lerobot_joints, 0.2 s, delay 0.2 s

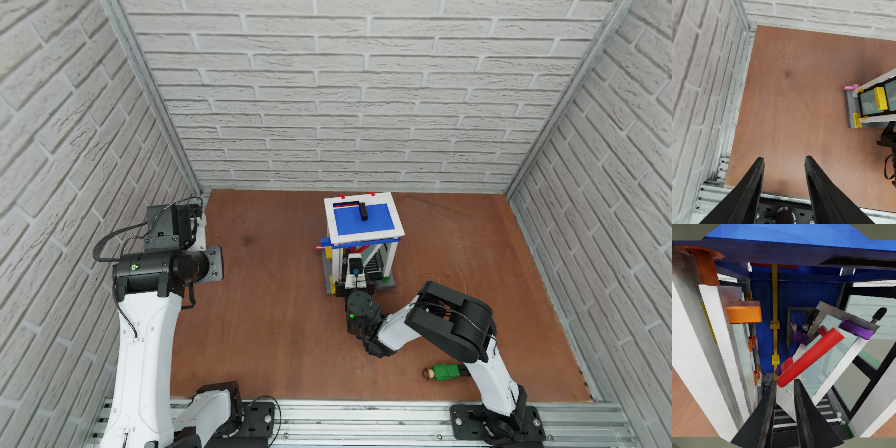R joints 59 126 51 73 55 0, 362 20 122, 100 5 -2, 5 -100 3, 17. L joints 8 63 78 -72 0 0, 248 339 291, 56 8 -83, 14 -99 0, 41. Camera -121 68 897, 62 0 -78, 1 -100 1
{"right_j1.pos": 58.8, "right_j2.pos": 125.6, "right_j3.pos": 51.3, "right_j4.pos": 72.8, "right_j5.pos": 55.5, "right_j6.pos": -0.4, "right_grip.pos": 19, "left_j1.pos": 7.9, "left_j2.pos": 62.7, "left_j3.pos": 78.2, "left_j4.pos": -71.9, "left_j5.pos": -0.4, "left_j6.pos": 0.1, "left_grip.pos": 46}

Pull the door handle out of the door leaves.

{"right_j1.pos": 62.4, "right_j2.pos": 123.4, "right_j3.pos": 47.4, "right_j4.pos": 75.5, "right_j5.pos": 59.0, "right_j6.pos": 0.3, "right_grip.pos": 19, "left_j1.pos": 7.9, "left_j2.pos": 62.7, "left_j3.pos": 78.2, "left_j4.pos": -71.9, "left_j5.pos": -0.4, "left_j6.pos": 0.1, "left_grip.pos": 46}
